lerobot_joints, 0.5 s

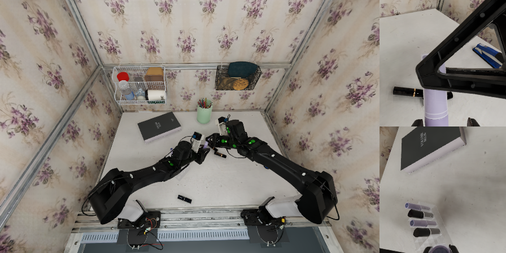R joints 33 80 62 -20 -15 36, 319 -42 224, 52 63 -58, 28 -76 -59, 16. L joints -47 82 42 20 6 -16, 285 -23 190, 57 -75 -33, -70 -66 28, 34. Camera -135 70 879, 64 -2 -77, -2 -100 1
{"right_j1.pos": 33.3, "right_j2.pos": 80.0, "right_j3.pos": 62.3, "right_j4.pos": -19.6, "right_j5.pos": -14.7, "right_j6.pos": 35.6, "right_grip.pos": 17, "left_j1.pos": -46.6, "left_j2.pos": 82.4, "left_j3.pos": 42.1, "left_j4.pos": 20.1, "left_j5.pos": 5.6, "left_j6.pos": -15.8, "left_grip.pos": 37}

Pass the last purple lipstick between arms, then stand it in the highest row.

{"right_j1.pos": 42.4, "right_j2.pos": 80.0, "right_j3.pos": 61.1, "right_j4.pos": -6.5, "right_j5.pos": -0.2, "right_j6.pos": 31.1, "right_grip.pos": 9, "left_j1.pos": -34.2, "left_j2.pos": 65.1, "left_j3.pos": 36.5, "left_j4.pos": -5.6, "left_j5.pos": 19.5, "left_j6.pos": 11.7, "left_grip.pos": 37}
